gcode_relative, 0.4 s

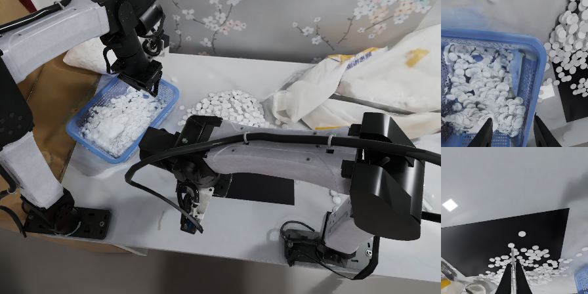R 106 -28 93, 17 -3 -98, 19 98 0, 3. L 318 157 129, 2 -4 -100, -37 -93 3, 42. Camera -106 -81 704, 44 6 -90, 11 -99 -1

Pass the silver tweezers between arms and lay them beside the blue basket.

T1 G91 G1 X-15.7 Y31.5 Z-0.1 A0.3 B-0.1 C4.3 S0.0
T2 G91 G1 X-38.3 Y-26.0 Z-1.8 A1.2 B3.6 C4.1 S51.2
